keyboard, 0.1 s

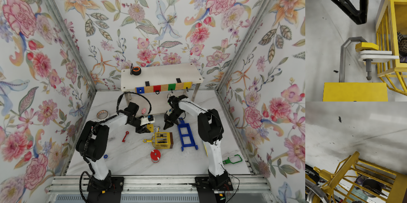R 74 804 427, -51 77 -37, 86 48 -19, 0. L -35 798 426, 70 71 1, 4 -3 -100, 54. Camera 878, -1 77 64, 100 1 0

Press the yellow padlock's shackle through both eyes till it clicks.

L> a1 x41
